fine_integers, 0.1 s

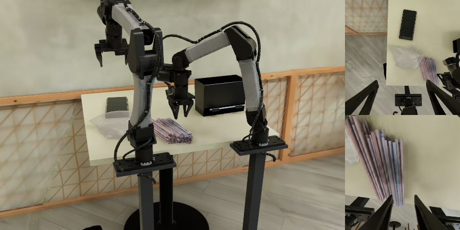R 220 17 86, 3 -1 -100, 18 -98 1, 45. L 275 275 317, 46 0 -89, 0 -100 1, 93. Camera -1004 455 613, 88 -29 -37, -31 -95 0
22043,1750,8585,31207,2768,461,4460,27504,27517,31731,30473,56,7438,9303

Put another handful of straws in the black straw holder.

22523,2468,7484,31329,3051,732,4486,27516,27513,31746,30467,52,7451,9320
